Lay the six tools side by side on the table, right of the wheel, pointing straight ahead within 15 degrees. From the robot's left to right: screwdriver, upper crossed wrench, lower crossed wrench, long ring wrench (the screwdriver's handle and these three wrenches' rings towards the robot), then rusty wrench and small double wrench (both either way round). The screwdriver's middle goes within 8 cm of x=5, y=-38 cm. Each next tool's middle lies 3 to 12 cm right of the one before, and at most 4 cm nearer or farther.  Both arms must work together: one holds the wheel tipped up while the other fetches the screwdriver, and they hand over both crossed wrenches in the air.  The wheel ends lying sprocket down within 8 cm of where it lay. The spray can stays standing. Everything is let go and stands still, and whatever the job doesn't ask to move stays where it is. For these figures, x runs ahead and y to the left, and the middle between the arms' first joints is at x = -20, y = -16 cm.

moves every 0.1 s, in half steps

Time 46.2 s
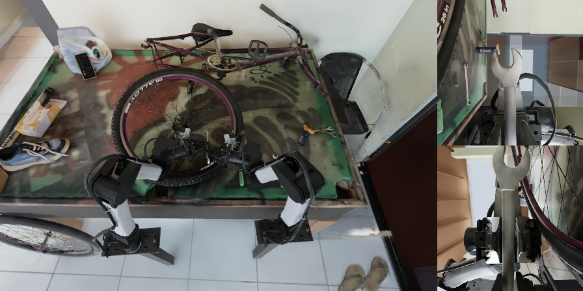C557 R488697368403502524500600495010 L492698376593502536501400502025

L498502500498500500517
L485500511
L485500513498494500500
L487500511
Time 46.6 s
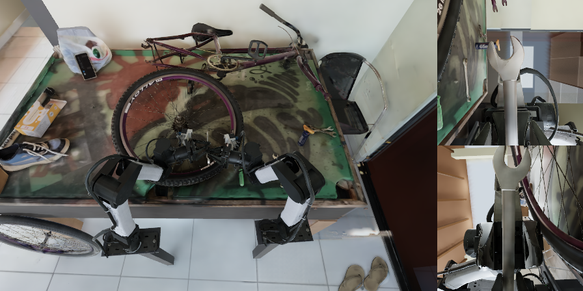C557 R488697368403502524500600495010 L492698375594502535502400502034

R514500495 L473500506
R531500491 L462500496
R556500481505500492491 L432496480500500504500
R580492479509500487491 L409482467505502507500
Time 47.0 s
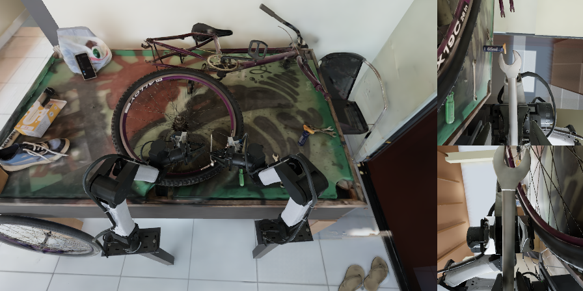C557 R494700367404507526505599490010 L484702375592506538504400507034

R582490480516500475490 L391470462513504515500
R576496481523496468490 L393472460518506524500
R566502482530496463490 L405474459525508528500
R561504490534494459490 L417472462533510531500
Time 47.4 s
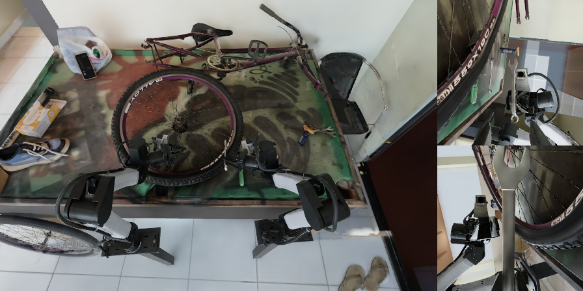C557 R508706363408529527526595484010 L465703370590521539517402514034

R558504499539494451490 L427472467537510532500
R559498514543494448491 L430466477541510534500
R564500526546494436491 L428456491547510537500
R571510531543494428491 L426452497548510541500
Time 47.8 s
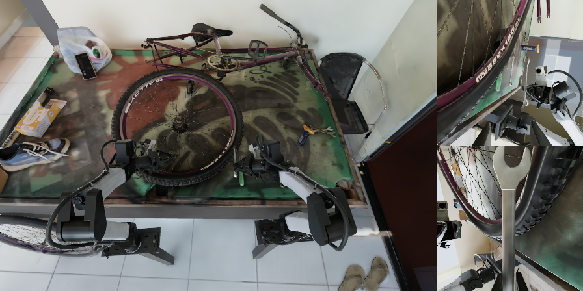C557 R519713360421556525555583487010 L451706363585536537533407515034

R579520536540492417491 L416458496548510547500
R585526538536492411491 L408466497547510553500
R589534540533490409491 L390476498548512563500
R591544539527490406490 L380486497544514570500
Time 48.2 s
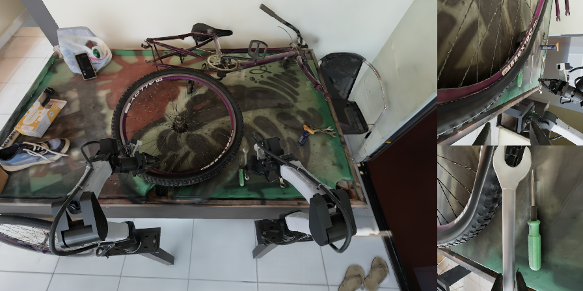C557 R532720361451583528585552496010 L436706358577551538552415510034

R587556532518488411491 L366498495539520578500
R584558530514488415490 L356510493530524583500
R570560529513490427490 L348528492522530584500
R556562525512490437490 L342536487516532584500
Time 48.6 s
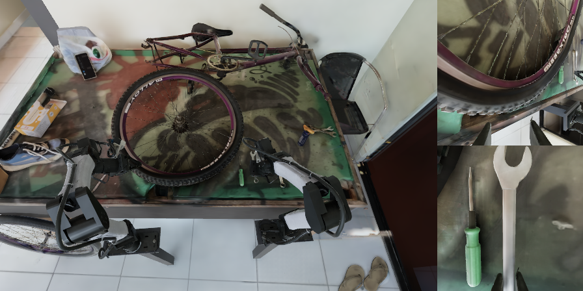C557 R542731363485594530599515504010 L413709356558572539578438498034

R538560520510494459490 L341546487511538579500
R528562503504498474490 L339550483503540577500
R516548498501498486490 L339558487499544572500
R508532497501498492490 L338562489498546568500
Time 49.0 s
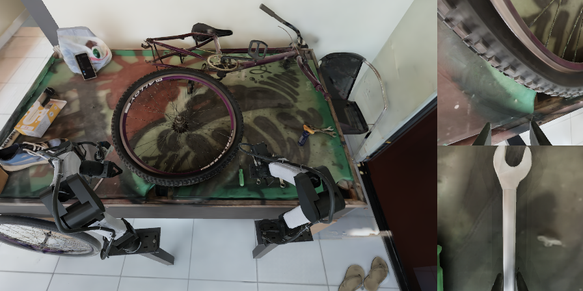C557 R546740365496595532600502505010 L389719353536588531593467484034

R504518498501498494490 L346564496498544560500
R502510498 L351562502501542554500
R500506498 L377552507500534542500
R500506500 L397542508501526534500
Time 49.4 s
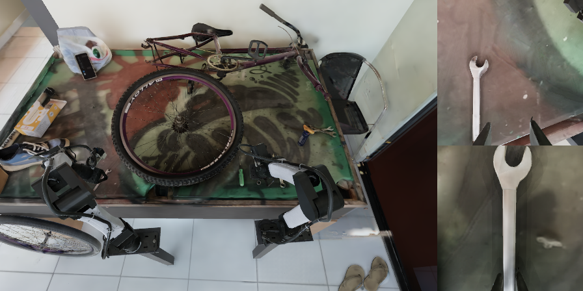C557 R546741365497595532600501505010 L367732353520594526594489468034

R500506500 L427524511502518526500
R500506498 L445512511502512520500
L463498513503508514500
L473490512503504510500
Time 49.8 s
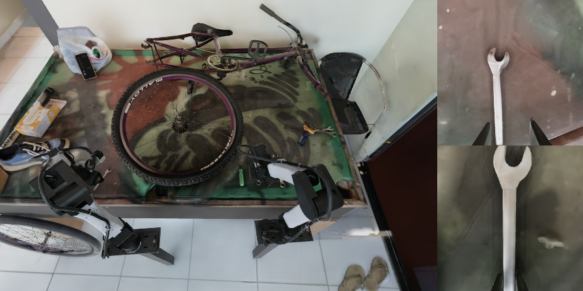C557 R546742364498595532600500506010 L362737353515596525592495462034

L477486512503502508500
L479486512503500506500
L479486512503500506500
L479486512503498506500
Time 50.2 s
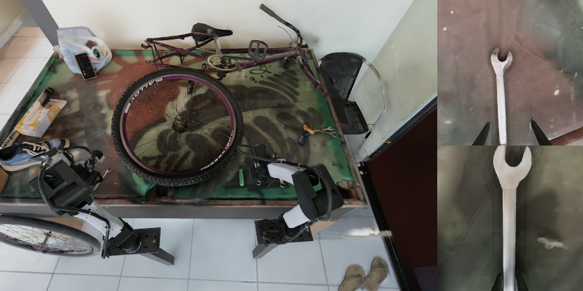C557 R546742364498595532600500506010 L360736354514596525592497461034

L483488508
L492494503
L496498502
hold
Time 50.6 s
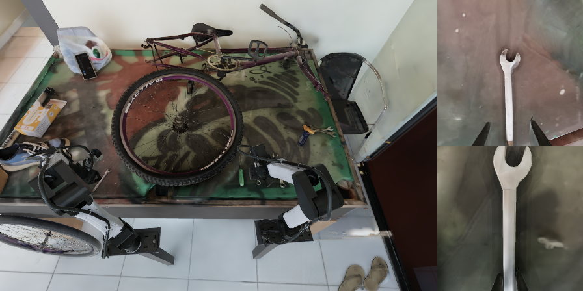C557 R546742364498595533600500506010 L359735354512596526592499461034

hold
R500498500500500500514
R500498500500500500512
R497486506504500502509
R497472510510500505500
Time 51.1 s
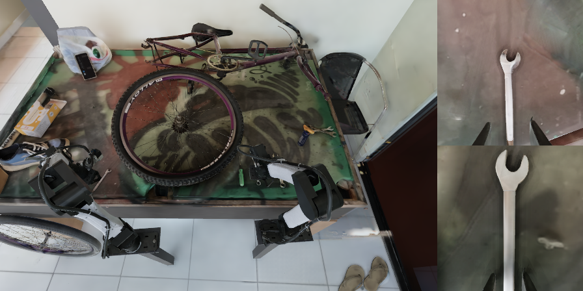C557 R546742364498594533600500506022 L359735354512596526592499461034

R500444520516502505500
R505418529521504508500
R549412533518514506500
R589412540516522503500
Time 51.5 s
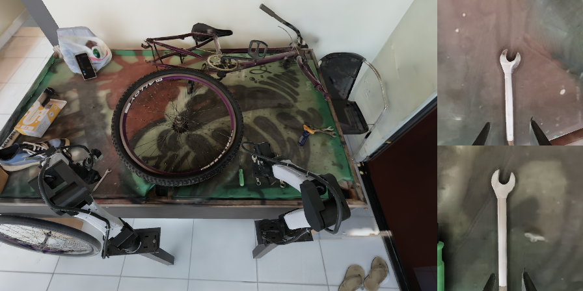C557 R551733366499593538600501502022 L359735354512596526592499461034

R628418546514534503500
R642422545512536505500
R648426548512540505500
R650426552512540503500
